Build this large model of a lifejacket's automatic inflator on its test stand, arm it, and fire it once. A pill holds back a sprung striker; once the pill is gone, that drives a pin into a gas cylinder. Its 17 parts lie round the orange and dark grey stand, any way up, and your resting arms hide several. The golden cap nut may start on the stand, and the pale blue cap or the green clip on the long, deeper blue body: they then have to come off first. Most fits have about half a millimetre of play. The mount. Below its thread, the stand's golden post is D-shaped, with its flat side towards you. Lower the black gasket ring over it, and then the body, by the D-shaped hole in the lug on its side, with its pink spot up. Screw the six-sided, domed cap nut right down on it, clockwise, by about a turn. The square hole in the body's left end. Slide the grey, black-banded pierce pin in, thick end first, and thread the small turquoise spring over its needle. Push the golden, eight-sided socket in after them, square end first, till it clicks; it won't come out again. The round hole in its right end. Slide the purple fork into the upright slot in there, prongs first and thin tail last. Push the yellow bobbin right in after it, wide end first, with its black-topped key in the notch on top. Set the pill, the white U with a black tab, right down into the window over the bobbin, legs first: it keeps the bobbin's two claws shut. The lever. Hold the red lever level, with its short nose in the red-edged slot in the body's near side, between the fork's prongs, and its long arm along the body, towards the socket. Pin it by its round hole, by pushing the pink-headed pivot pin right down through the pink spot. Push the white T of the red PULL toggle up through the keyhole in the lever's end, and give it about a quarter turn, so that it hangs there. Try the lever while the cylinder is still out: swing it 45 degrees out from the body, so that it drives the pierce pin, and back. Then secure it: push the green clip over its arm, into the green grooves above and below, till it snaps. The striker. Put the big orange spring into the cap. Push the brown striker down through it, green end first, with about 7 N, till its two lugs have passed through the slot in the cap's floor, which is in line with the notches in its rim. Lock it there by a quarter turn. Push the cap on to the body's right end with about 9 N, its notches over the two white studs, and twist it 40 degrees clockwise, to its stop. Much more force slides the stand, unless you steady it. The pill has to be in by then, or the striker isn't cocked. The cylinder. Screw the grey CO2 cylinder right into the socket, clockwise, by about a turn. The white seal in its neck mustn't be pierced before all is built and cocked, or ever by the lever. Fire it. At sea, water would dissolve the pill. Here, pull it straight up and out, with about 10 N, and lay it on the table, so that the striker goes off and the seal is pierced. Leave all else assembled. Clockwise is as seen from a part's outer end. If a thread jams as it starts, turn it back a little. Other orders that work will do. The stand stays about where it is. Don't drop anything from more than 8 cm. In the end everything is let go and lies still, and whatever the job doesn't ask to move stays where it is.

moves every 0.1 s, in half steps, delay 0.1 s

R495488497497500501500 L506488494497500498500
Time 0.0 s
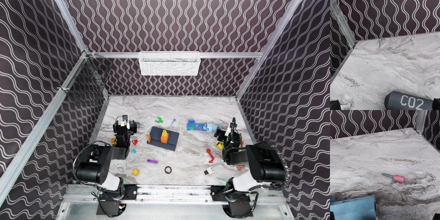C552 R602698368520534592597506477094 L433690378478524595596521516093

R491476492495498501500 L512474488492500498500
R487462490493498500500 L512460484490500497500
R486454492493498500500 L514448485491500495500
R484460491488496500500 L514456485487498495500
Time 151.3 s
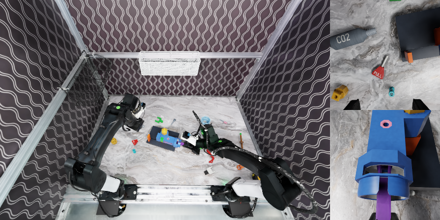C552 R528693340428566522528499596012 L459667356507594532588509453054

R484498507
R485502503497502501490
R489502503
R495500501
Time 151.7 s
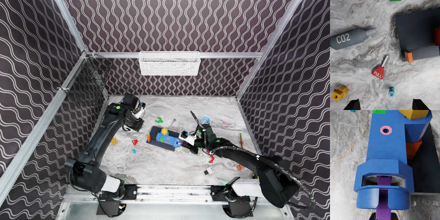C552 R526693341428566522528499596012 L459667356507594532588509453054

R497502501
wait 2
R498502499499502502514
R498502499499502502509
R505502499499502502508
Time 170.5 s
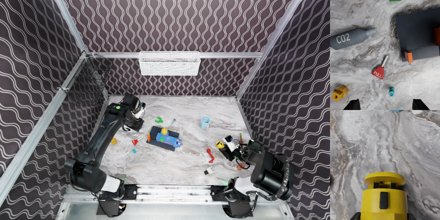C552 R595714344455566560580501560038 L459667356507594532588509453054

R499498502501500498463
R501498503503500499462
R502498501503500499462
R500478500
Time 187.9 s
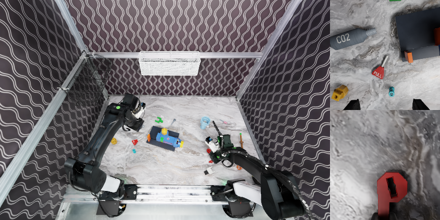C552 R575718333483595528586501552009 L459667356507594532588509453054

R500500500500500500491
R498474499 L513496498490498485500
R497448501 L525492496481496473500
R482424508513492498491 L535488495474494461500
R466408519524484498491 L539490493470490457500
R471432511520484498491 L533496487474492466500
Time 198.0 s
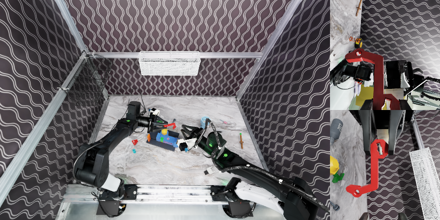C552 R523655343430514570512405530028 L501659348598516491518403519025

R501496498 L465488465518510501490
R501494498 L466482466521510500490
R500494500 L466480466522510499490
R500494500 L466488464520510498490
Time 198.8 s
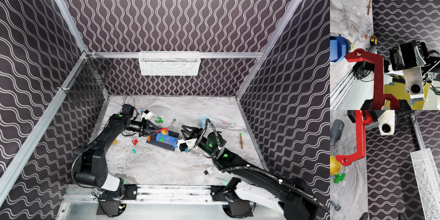C552 R523655343429513570512405530028 L491661342597524491524403499026

L452506456527508505490
L447514452537510508490
L443520448542512511490
L445526444547514514490
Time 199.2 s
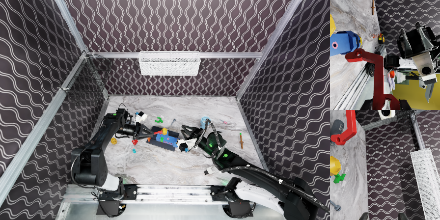C552 R523655343429513570512405530028 L481664337596529494527406478026

L450532438547516514490
L460532437549516515490
L467528441552516514490
L477530449552516514490
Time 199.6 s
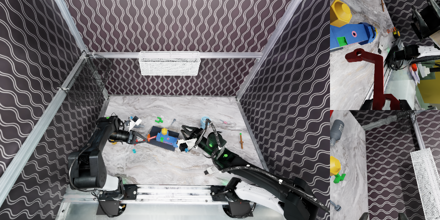C552 R523655343429513570512405530028 L474670330593538497532418453026

L481532457550514513490
L491536464550514513490
L497538470553514513490
L504540477555512514490
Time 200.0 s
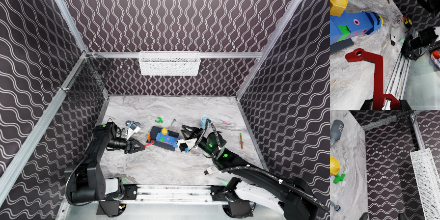C552 R523655343429513570512405530028 L472676324590544501533435431026

L508540482555510514490
L515540490551510512490
L520538498548508512490
L524536503542506511490
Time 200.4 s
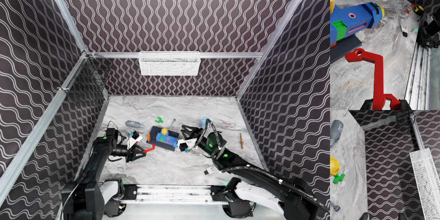C552 R523655343429513570512405530028 L474683319587549509532459414026

L525532508541504510490
L529528514537502508490
L529526517535500507490
L530522520532498505490
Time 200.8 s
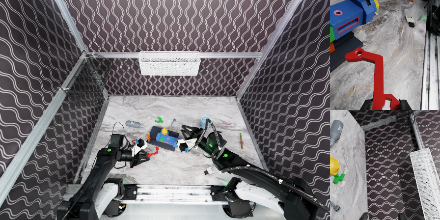C552 R523655343429513570512405530028 L478690317585552513528479406026

L531518523532496505490
L532514528530496504490
L532510528528494503490
L522500529521492500490
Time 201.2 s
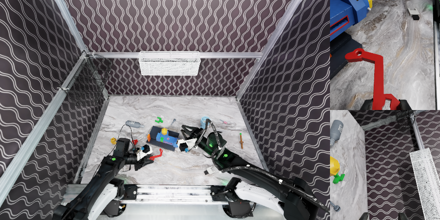C552 R523655343429513570512405530028 L484696317583553517525492404026

L519494530519492499490
L518492532517492498490
L521494524515496497490
L515494525511496497490
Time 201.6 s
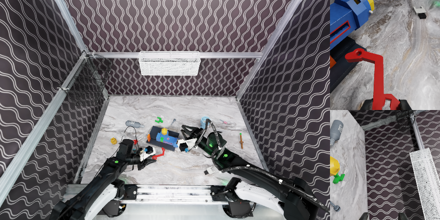C552 R523655343429513570512405530028 L486696319582552522526499403026

L513492529508494498490
L512490530506494497490
L514486531506496497490
L514484531508496495490
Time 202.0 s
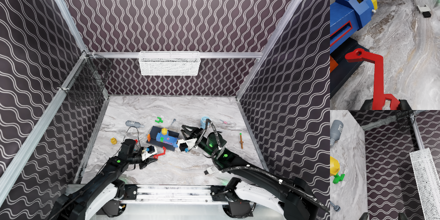C552 R523655343429513570512405530028 L487698321582553523527501404026

L513480526508498495490
L512472523509498493490
L509472519509498493490
L510472518509498493490
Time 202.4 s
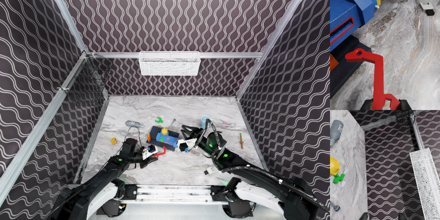C552 R523655343429513570512405530028 L488699322581554523527500404026

L509472517508498495490
L509474517508498495490
L508476514506498494490
L506482510505498496490
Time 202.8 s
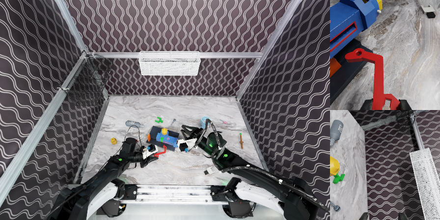C552 R523655343429513570512405530028 L488697323582552525528502404026

L503490506
L501494503
hold
hold
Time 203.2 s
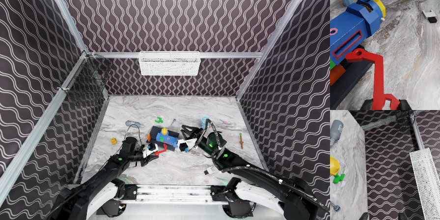C552 R523655343429513570512405530028 L489696324582551525528502404026

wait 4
L502502504
L506502510
L508500514
L509500517
L506498513
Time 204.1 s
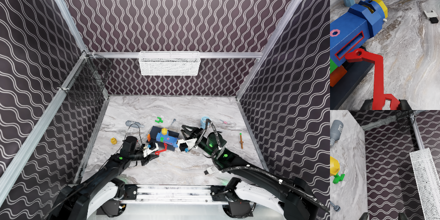C552 R523655343429513570512405530028 L489696325582551526528502404026

L505500508
hold
hold
hold
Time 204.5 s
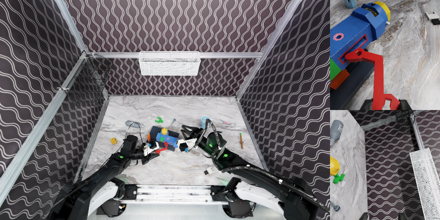C552 R523655343429513570512405530028 L490696327582551526528503404026

hold
hold
hold
hold
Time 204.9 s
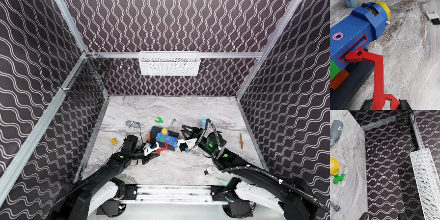C552 R523655343429513570512405530028 L490696327582551526528503404026

hold
L500498504
L501496510502500501490
L503492515
L502494513
L501494514
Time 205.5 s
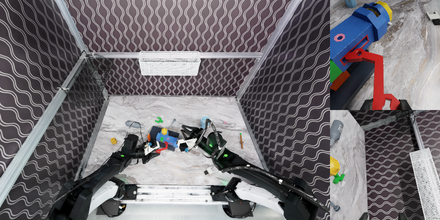C552 R523655343429513570512405530028 L491696328582551525528502404026

L501494514
L503494518
L505494519506502497490
L504494516506502497490
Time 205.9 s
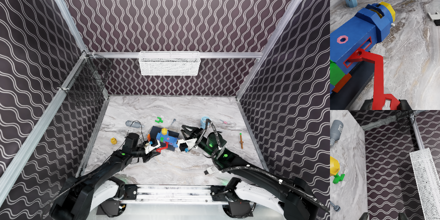C552 R523655343429513570512405530028 L491696330582552525528501404026

L504494516506502497490
L503492518
L503492518
L503496518503502499490
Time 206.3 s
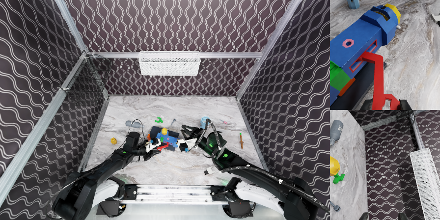C552 R523655343429513570512405530028 L492696332582551525529502404026

L503500515500502500490
L500500512
L498500503
hold
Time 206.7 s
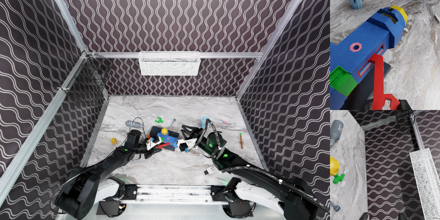C552 R523655343429513570512405530028 L493696334582552525529502404026

hold
hold
hold
hold
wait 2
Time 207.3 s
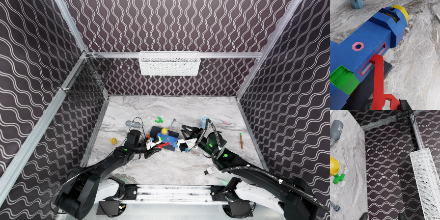C552 R523655343429513570512405530028 L492696335582552526529502404026

L500500496
L502500497
L502500497
L502500497
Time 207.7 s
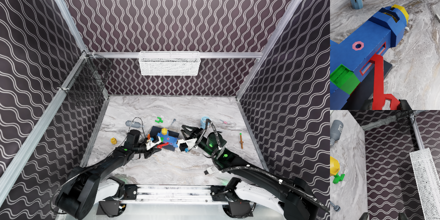C552 R523655343429513570512405530028 L492696335582551525528502404026

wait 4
R525512512491504499500 L501500498500500500517
R549526527479510500500 L501500498500500500517
R554530527477510500500 L501500498500500500516
R556540523470510499500
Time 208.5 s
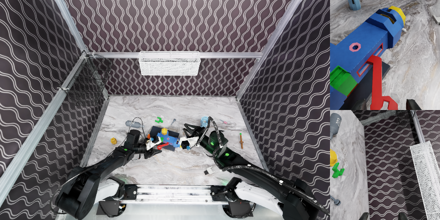C552 R528656347433515573514406532028 L493696334583551524527501404041

R554548518465508500500 L498502503
R558548520465508500500 L497504505
R560548521462508501500 L497502505
R560546521462508501500 L498502503
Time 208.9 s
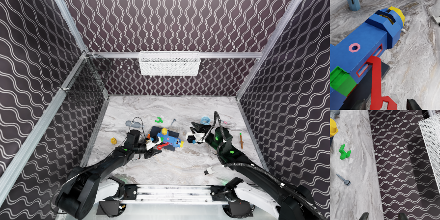C552 R540662353441526576518413545028 L493696334583551524527501404042

R553540520464506502500 L498504503
R554540522464506502500 L498504503
R554546522461506503500 L496502502
R553544520461506503500
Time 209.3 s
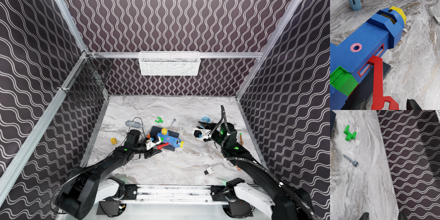C552 R549667358446536576523419554028 L493696334582551525528502404042

R553544520461506503505
R555544521460506504505
R553544517463506504500
R555548516463506504500
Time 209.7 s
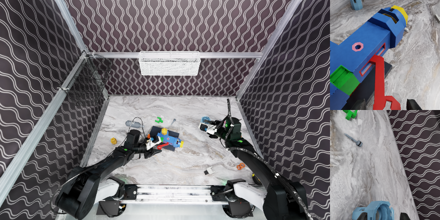C552 R561672364453548574529429564031 L492696335582551526528503404042

R554548515461506503500
R553544517463506504500
R554544515463506504500
R556546515460506504500 L499504497
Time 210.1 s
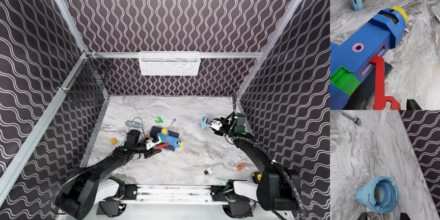C552 R573679371459560569537442572031 L492696335582551526528503404042

R553546513462506506500
R554548511460506504500
R553550508459506506500
R552548507461506507500
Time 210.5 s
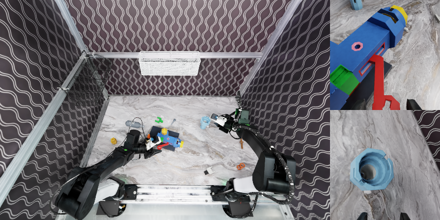C552 R584684378465570562543453577031 L492696334582551526528503404042

R554550506459506506500
R554552504458508508500
R549550503458508508500
R553552501458510508500
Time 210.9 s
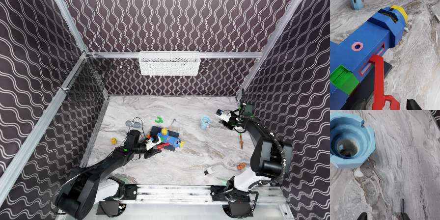C552 R595690384468578554550465579031 L492696334582551526528503404042

R557554501454512508500
R557552498457512507500
R554552495455512506505
R546550485457510507505
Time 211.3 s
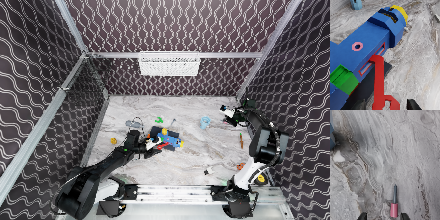C552 R606695390471584545557477579033 L492696334582551526528503404042

R540546484458508508500
R532542477461508507500
R517536471467504509500
R509532468470504508500
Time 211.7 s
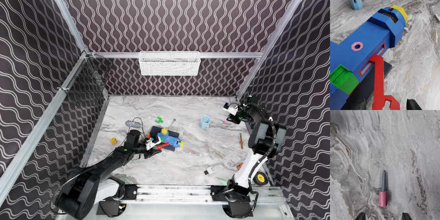C552 R613699394473588538561485578035 L492696334582551526528503404042

R507530469472502509500
R509528473473502507500
R509528473474504508500
R507528472474504508500
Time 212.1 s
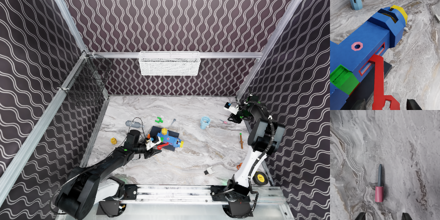C552 R616701395474590534562489578035 L492696334582551526528503404042

R506528471473504510500
R506528474473504510500
R504526470476504509500
R497524466478502510500
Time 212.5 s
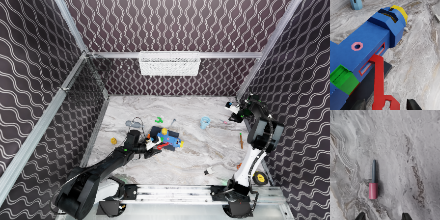C552 R619702396474592531563492577035 L492696334582551526528503404042

R491520464479502508500
R491518467481500509500
R490518469481500509500
R489518471483500509500
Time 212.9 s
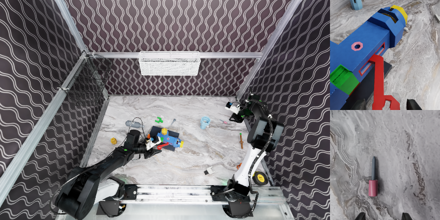C552 R619703396474592529564493577035 L492696334582551526528503404042

R489518471483500509500
R492512474487500506500
R492508482491500507500
R494502490
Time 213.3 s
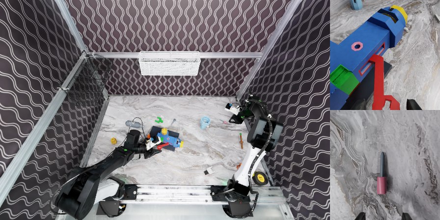C552 R618705393472593523564501577035 L492696334582551526528503404042

R495500497
hold
hold
hold
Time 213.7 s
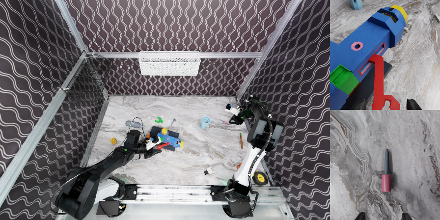C552 R618705392471593522565502576035 L492696334582551526528502404042

hold
hold
hold
R492518509
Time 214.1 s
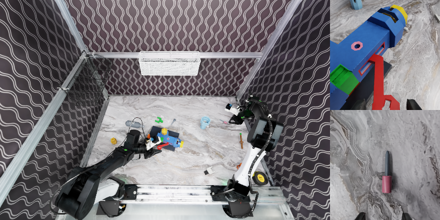C552 R618705392470593522564502576035 L492696334582551526528502404042

R486534515501498498500
R485540517
R485544514
R484540511
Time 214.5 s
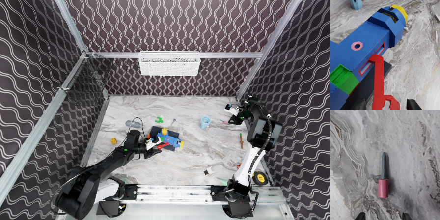C552 R618709394470593523564502577035 L492696334582551526528502404042

R486536512
R488532509
R490526508
R490524506
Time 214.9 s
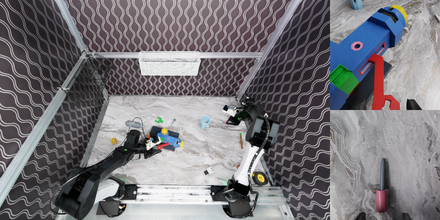C552 R616713395470593523564501577035 L492696334582551526528502404042

R490524506
R488526505
R488528505
R489524503
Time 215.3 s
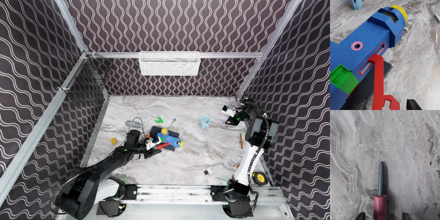C552 R616715396470593524564501577035 L492696334582551526528502404042

R492518502
R493514500
R494512499
R492512498
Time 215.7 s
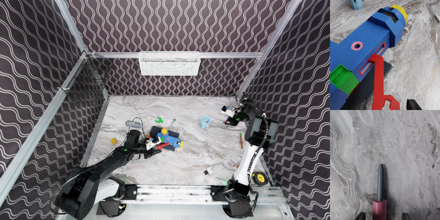C552 R615715396470593524564501577035 L492696334582551526528502404042

R492512498
R494508499
R498504499
R503504499
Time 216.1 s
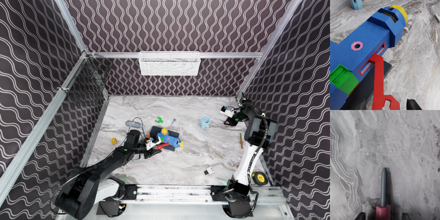C552 R614716396470593523564501577035 L492696334582551526528502404042

R504504498
R504502498
R504502498
hold
